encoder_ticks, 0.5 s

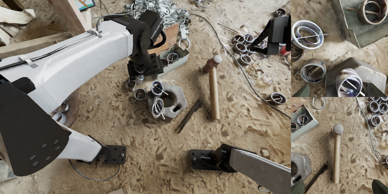R joints -12 77 98 -83 -6 -12, 280 -272 307, 49 1 -87, 2 -100 1, 92. L joints -29 97 79 -58 2 -42, 313 48 123, 19 -14 -97, 20 -96 18, 78. Camera 38 26 542, 38 6 -92, 5 -100 -4
1906,2924,3161,1109,1974,1909,92,1713,3155,2950,1384,2067,1569,78

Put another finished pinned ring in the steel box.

1906,2924,3161,1109,1974,1909,92,1728,3109,2914,1347,2064,1260,79
